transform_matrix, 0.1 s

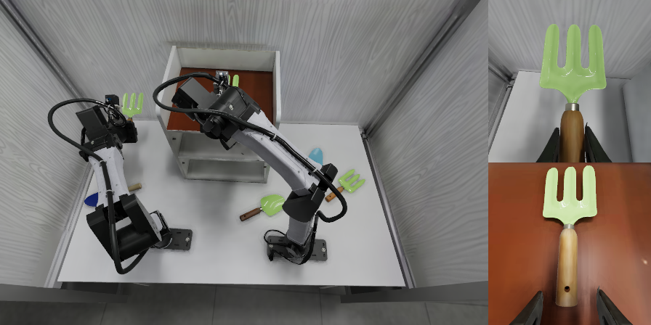R 263 31 353, 69 2 -72, 4 -100 0, 49. L 317 363 212, 80 9 -59, 12 -99 3, 22. Camera -183 -45 904, 49 2 -87, 7 -100 2
right matrix: 0.720 0.037 0.693 0.263 0.029 -0.999 0.023 0.031 0.694 0.003 -0.720 0.353; gripper: 0.049
left matrix: 0.587 0.125 0.800 0.317 0.094 -0.992 0.085 0.363 0.804 0.026 -0.594 0.212; gripper: 0.022

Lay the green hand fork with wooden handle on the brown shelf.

right matrix: 0.714 -0.014 0.700 0.240 -0.030 -0.999 0.011 0.004 0.700 -0.029 -0.714 0.361; gripper: 0.050
left matrix: 0.586 0.127 0.800 0.316 0.101 -0.991 0.083 0.350 0.804 0.032 -0.594 0.247; gripper: 0.000
